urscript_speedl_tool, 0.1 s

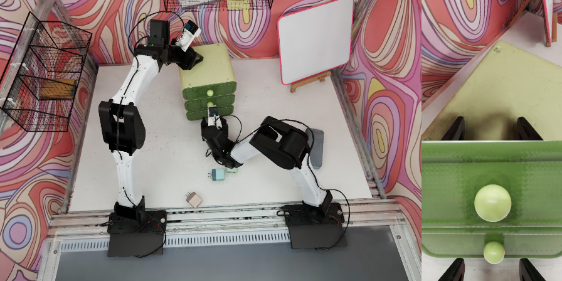R -16 877 572, -17 27 95, 99 2 17, 52. L -69 689 728, 63 56 55, 65 1 -76, 51. Camera 933, -2 88 47, 100 2 0

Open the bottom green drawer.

speedl(in_tool([0.000, 0.000, 0.000, 0.00, 0.00, 0.00]), a=5) # right
rq_move(118) # right
speedl(in_tool([0.000, 0.000, 0.000, 0.00, 0.00, 0.00]), a=5) # left
rq_move(120) # left
